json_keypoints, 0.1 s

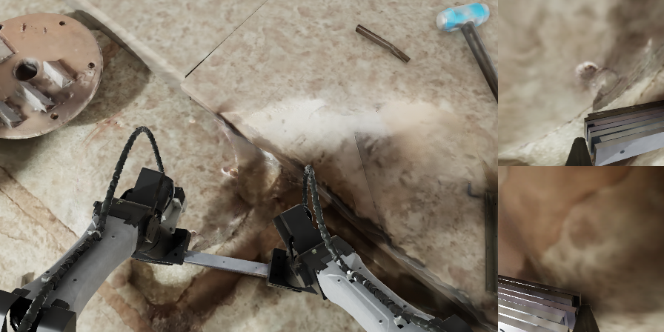R 191 -81 14, 1 27 -96, -17 -95 -27, 0. L 230 125 30, -5 -25 -97, -16 -95 26, 0. Camera 68 -16 904, 38 0 -93, 1 -100 0
{"right": {"points": [189.8, -113.3, 129.0, 192.8, -71.2, 16.3, 189.3, -90.1, 10.9]}, "left": {"points": [236.3, 154.9, 146.5, 228.9, 115.2, 33.1, 232.1, 134.2, 27.9]}}

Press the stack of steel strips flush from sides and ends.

{"right": {"points": [191.2, -113.2, 126.7, 195.6, -70.0, 14.4, 192.6, -88.9, 8.7]}, "left": {"points": [236.6, 151.8, 145.8, 229.2, 113.6, 31.9, 232.3, 132.7, 27.0]}}
